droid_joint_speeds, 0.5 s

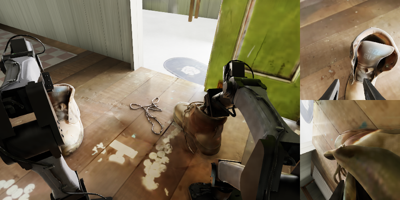R joints -16 51 48 -50 -13 78, 249 -253 186, 64 7 -77, -77 1 -64, 19. L joints 22 82 79 -44 -3 0, 363 389 246, 60 30 -74, 41 -91 -4, 40. Camera -260 44 639, 79 -11 -61, -13 -99 0

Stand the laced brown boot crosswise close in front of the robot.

[0.00, 0.01, 0.00, -0.01, 0.00, 0.00, 1.00, 0.00, 0.00, 0.00, 0.00, 0.01, 0.00, 0.55]
